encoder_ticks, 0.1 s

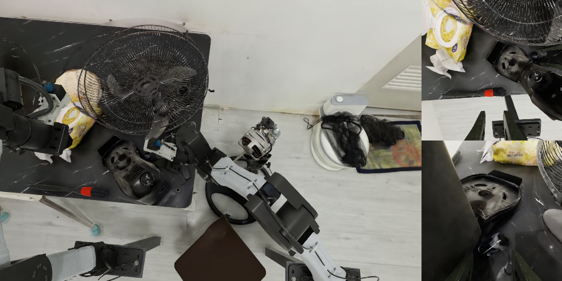R joints 50 142 92 17 -36 -16, 310 220 23, -2 89 -45, 100 -2 -8, 43. L joints 17 89 96 -88 4 22, 281 387 241, 17 -1 -99, -8 -100 0, 22. Camera 134 23 820, 30 3 -95, 9 -100 0
2621,3666,3093,2237,1641,1865,43,2244,3066,3144,1048,2090,2297,22

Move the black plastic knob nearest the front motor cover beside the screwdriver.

2639,3691,3146,2242,1656,1876,43,2244,3066,3144,1048,2090,2297,22
